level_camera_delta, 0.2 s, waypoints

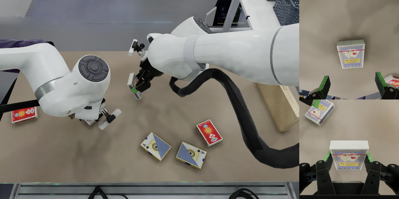R -53 693 515, -59 81 0, 13 10 99, 61. L -231 707 425, -30 92 27, -68 0 -74, 88. Camera 778, 0 84 54, 100 0 0

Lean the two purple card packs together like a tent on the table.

R497505500509489509460 L499500499501501503500
